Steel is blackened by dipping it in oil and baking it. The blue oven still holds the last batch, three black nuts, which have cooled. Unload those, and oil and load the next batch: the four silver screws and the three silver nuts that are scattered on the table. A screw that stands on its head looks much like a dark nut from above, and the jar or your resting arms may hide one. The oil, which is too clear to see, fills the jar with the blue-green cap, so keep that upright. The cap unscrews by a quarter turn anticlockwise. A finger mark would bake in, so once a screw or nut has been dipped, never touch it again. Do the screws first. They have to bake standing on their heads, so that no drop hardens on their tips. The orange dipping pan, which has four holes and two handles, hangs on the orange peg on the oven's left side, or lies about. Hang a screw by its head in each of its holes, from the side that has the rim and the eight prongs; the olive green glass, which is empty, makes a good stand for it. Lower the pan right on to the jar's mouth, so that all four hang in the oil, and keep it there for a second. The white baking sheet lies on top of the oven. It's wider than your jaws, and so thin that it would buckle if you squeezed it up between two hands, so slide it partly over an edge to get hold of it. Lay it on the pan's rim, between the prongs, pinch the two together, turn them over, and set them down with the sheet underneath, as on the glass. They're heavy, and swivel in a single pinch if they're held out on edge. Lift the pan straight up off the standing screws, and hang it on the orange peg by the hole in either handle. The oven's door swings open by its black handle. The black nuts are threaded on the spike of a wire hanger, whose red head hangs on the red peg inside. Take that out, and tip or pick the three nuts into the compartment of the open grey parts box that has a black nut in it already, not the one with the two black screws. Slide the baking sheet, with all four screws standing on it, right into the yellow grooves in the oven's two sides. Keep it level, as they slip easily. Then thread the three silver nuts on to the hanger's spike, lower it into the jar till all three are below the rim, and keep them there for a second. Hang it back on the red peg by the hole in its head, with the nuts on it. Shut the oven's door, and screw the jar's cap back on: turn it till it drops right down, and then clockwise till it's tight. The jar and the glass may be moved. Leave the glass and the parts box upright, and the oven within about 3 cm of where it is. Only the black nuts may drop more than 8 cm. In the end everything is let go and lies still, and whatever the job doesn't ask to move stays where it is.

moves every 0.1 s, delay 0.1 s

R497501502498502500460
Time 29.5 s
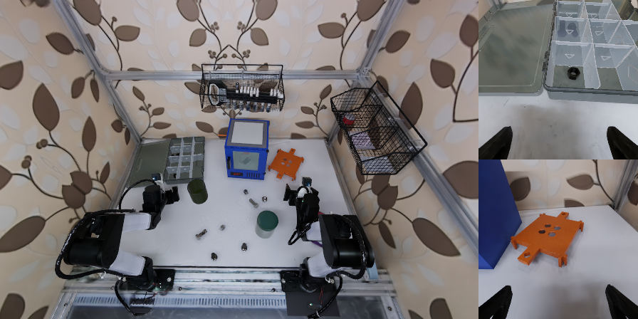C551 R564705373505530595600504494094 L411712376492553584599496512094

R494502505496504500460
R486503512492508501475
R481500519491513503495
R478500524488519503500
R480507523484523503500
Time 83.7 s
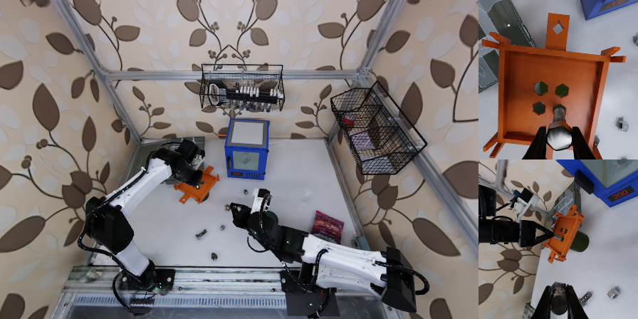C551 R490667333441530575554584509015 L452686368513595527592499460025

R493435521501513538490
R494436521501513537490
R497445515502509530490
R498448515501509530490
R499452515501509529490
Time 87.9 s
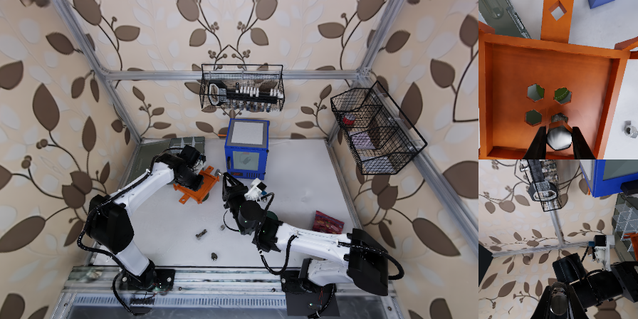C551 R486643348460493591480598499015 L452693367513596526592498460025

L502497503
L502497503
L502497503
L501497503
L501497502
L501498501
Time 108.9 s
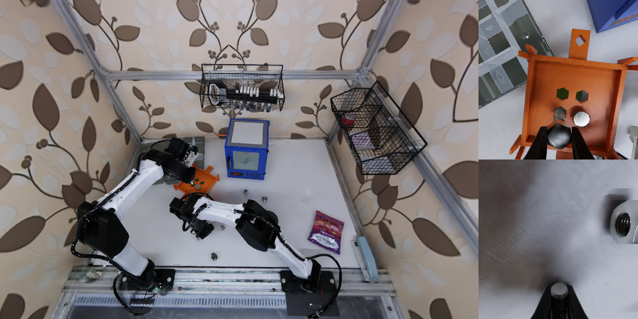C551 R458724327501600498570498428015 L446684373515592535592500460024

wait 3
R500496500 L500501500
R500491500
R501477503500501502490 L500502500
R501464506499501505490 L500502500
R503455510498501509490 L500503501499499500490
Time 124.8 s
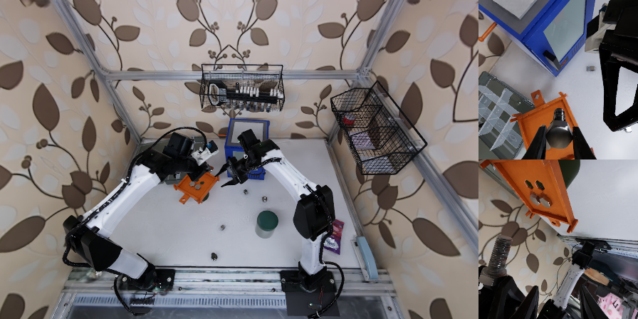C551 R478668354422560482556554437040 L467664370541579546561515422026

R501521479532487491500 L481533510481475503490
R500520480533487491500 L480533509482475503490
R500520480533487491500 L480534507482475504490
R501520481533487492500 L479535506482474505490
R501519482533488492500 L478534505482474506490
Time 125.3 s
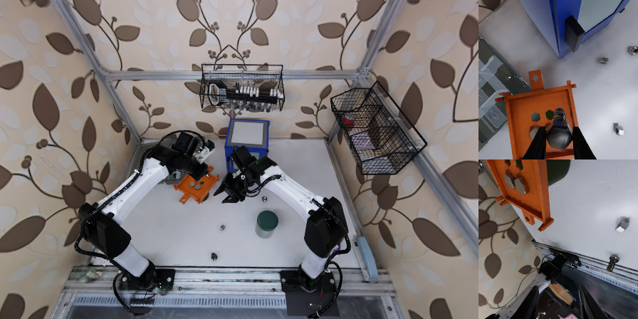C551 R477677339432572488571562467040 L462674373528588539579502439026

R501519484533488492500 L477534504482474506490
R500518484533488492500 L480526501486480505490
R500518486533488492500 L485518498490487505490
R500518486532489492500 L489510497494492504490
R499517487532489493500 L492508497495495504490
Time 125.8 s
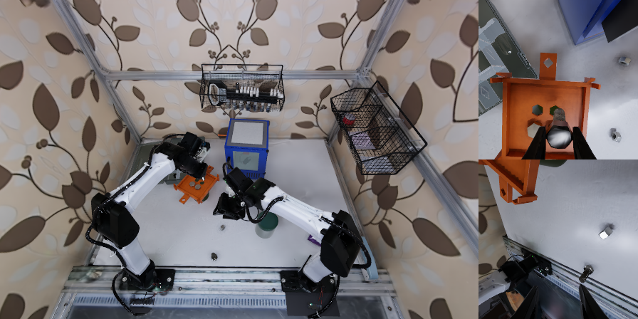C551 R477685326441581499581559500040 L458681375519593533590498456026

R499517487532490493500 L492508498496496504490
R499516488533490494500 L493507498496497504490
R499515488533490494500 L494507498496498504490
R498513489533490494500 L495507498497499503490
R497512490533491495500 L496505498
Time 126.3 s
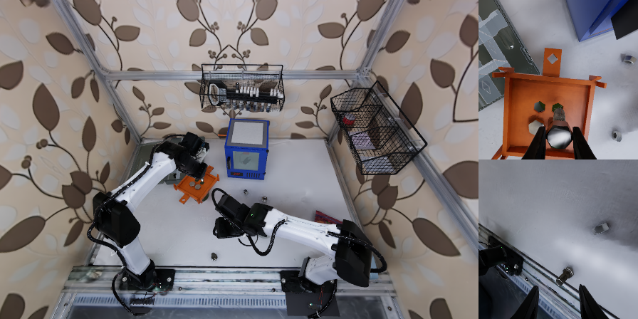C551 R478694314447584511583548530040 L457682375515594531591499458026

R497512490533491495500 L498502499
R498512490532491495500 L499501499
R498510490532492496500
R498503500525496499500
R498502501524497499500
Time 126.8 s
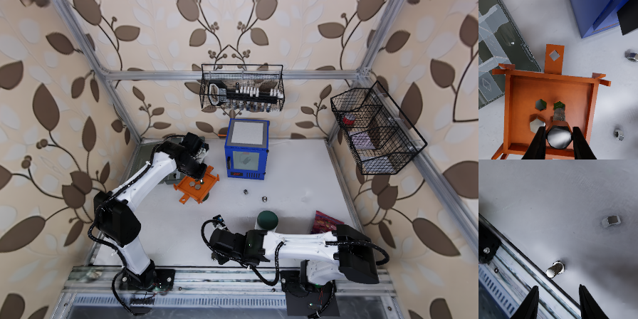C551 R478702302452584526577527557040 L457682374514594530591500459026

R497501501523497500500
R498504498523497499500
R499503500518498499500
R499503505516500499500
R500504506515500499500
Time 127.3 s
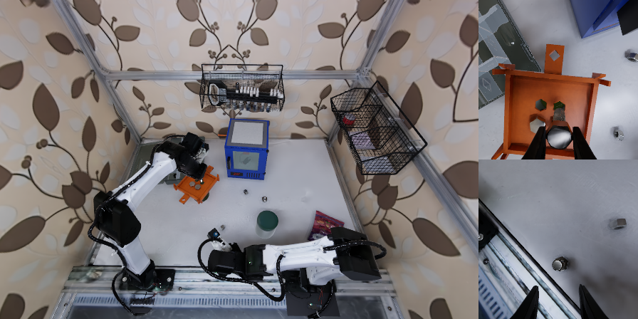C551 R477704297451579537572513568040 L457682374514594530591500459026

R501507502515499498500
R501507502514500498500
R500505503514500499500
R500505503513500499500
R501505503513500499500
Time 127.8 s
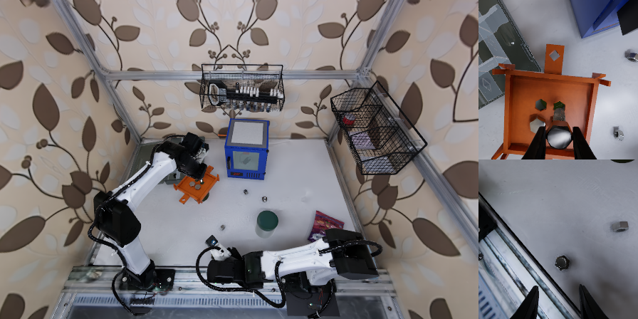C551 R477706294451577541569506572040 L457682374514594530591500459026

R501504505511501499500
R501502508510502500500
R502501510509503500500
R502501509508503500500
R502501508507503500500
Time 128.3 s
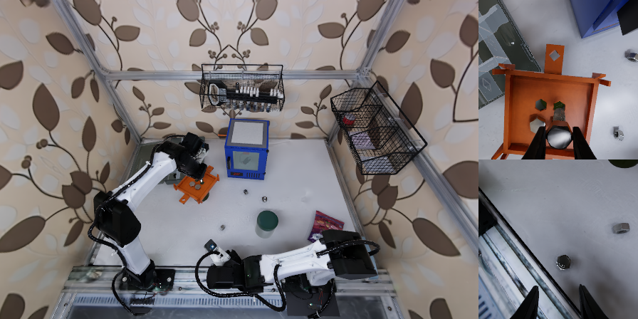C551 R477707293451575544568502574040 L457682374514594530591500459026

R502502508507503500500
R502501507506502500500
R501500506505502500500
R500498504503501501500
R499498502
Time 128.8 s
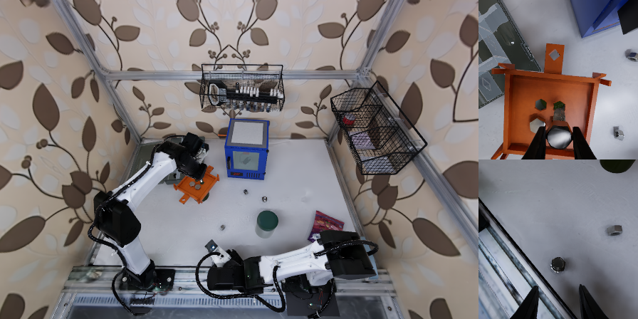C551 R477708295452573549569497572040 L456682374514594530591500459026

hold
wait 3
R499504501 L500501501
R497507502 L500502501
R493513505 L500503501
R490517506 L500503501499500500490
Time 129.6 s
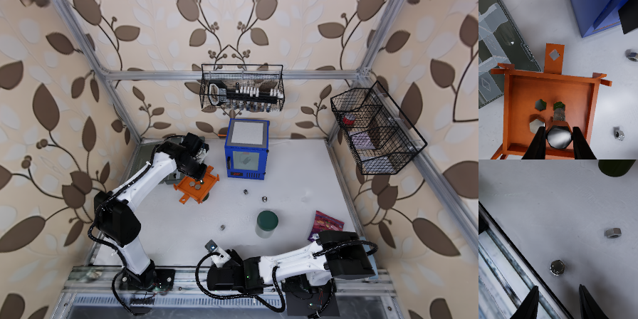C551 R476709295451572550569497572040 L456683374514594530591500459026

R491513505 L499502502
R491511506 L499502502
R490508506 L500503502
R490510506 L501503502
R492510504 L501504502
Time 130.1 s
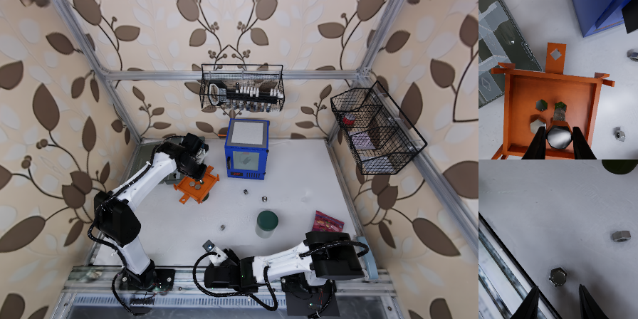C551 R474714298452571551569495572040 L456683375514594530591500459026

R492509503497499501500 L501505502
R493508503497499501500 L500505501
R493508503497499501500 L500505501
R493508503497499500500 L500505501498500500490
R494506502497499500500 L501504501
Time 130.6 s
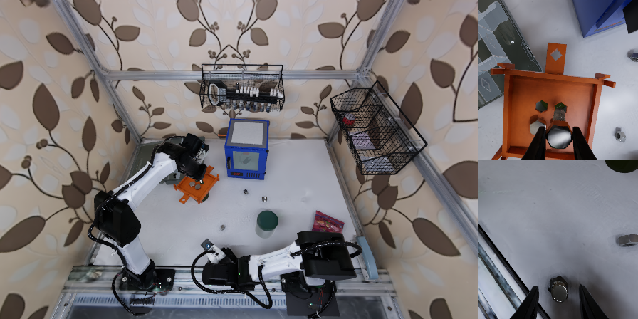C551 R472716300452571551569495572040 L456684375514594530591500459026

R495504501497499500500 L501504501
R495501500497499501500 L501502501
R495500499497499502500
R495500499497499502500
R496501499497499501500
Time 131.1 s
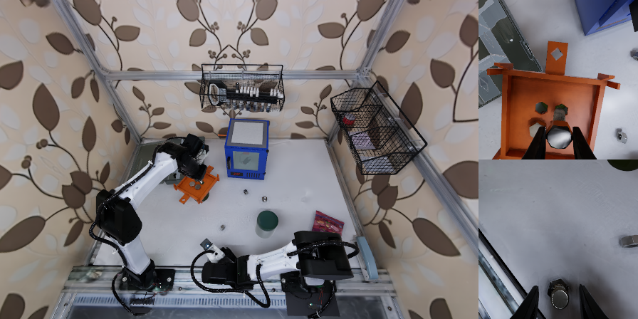C551 R471717300452572551569496572040 L456685375513595529592500460026

R497501500 L501498501
R498501499 L501498501
R498500499 L500498501
R498499499 L500497500
R498498500 L500498500
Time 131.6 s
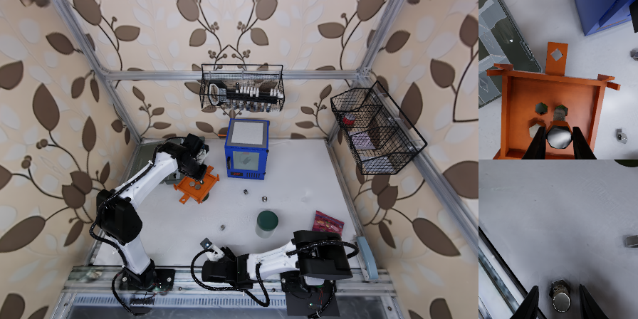C551 R471718300452573548569497573040 L456685375513595529591500460026

R498498500
R499498501
R499498500
R499498500
R499498501
R499498500
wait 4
R501500500501500500461 L501500499
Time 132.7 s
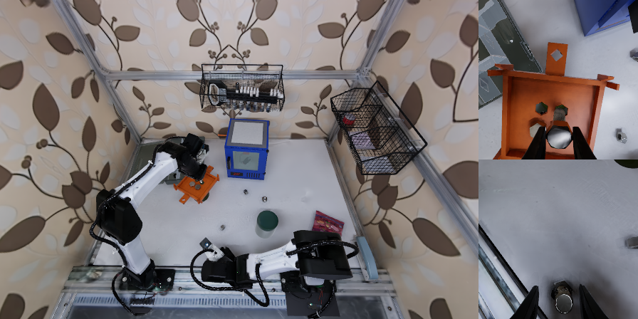C551 R470718300451573548569498573040 L456685375513595529591500460026

R501500500501500500461 L501500498
R501500501500500500482 L501500498
R501500501500500500486 L501500498
R501500500500500500486 L501500498
R501500500500500500486 L502500498
L502500498
L501500498
hold
R500496500
R501492500
R501479501500501502490 L500501499
R501467502499502504490 L500501499
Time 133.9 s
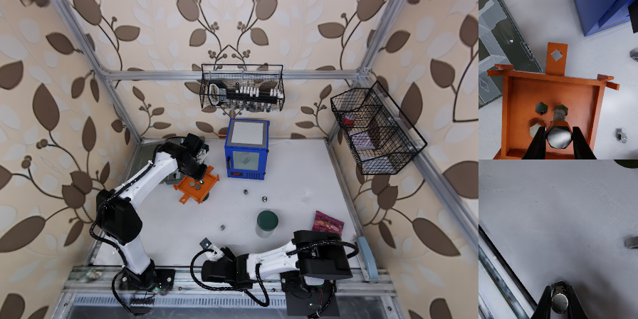C551 R471717300452573548569497573015 L456685375513595529591500460026

R499453504498505510490 L501502499
R498447506497507514490
R500459506497507512490
R502461508496510514490 L502499501
R502459510495511517490 L503500501
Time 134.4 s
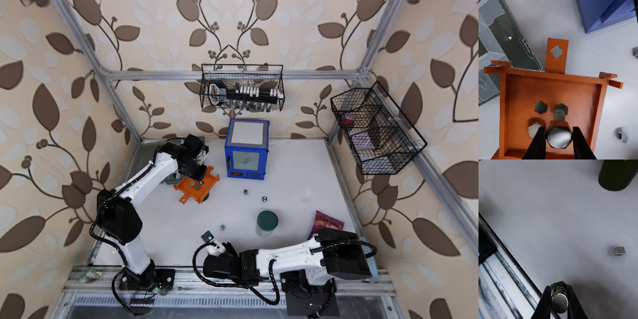C551 R471702301445568549571507570015 L456686375513595528592499460026

R501463510496510516490 L502500501
R501460511496512519490 L502501501
R501461511495513521490 L502502501
R501460513494515525490 L502503500
R501459515494516528490 L502503500
